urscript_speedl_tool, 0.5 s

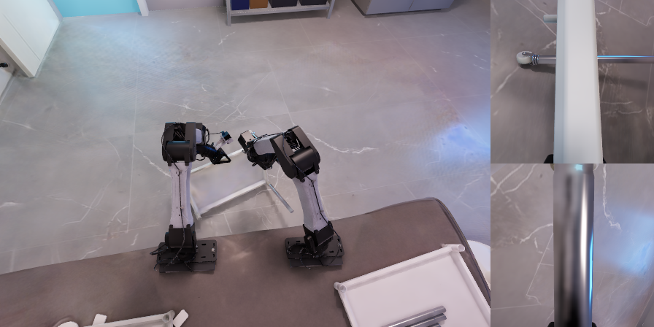R 141 911 614, 55 72 43, 51 -70 50, 19. L -81 963 640, 71 70 9, 43 -33 -84, 24. Camera 1266, 0 84 54, 100 0 0

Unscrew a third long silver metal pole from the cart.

speedl(in_tool([0.000, -0.003, -0.004, -0.16, 0.01, -0.09]), a=5) # right
rq_move(148) # right
speedl(in_tool([0.000, 0.000, 0.000, 0.00, 0.00, 0.00]), a=5) # left
rq_move(255) # left
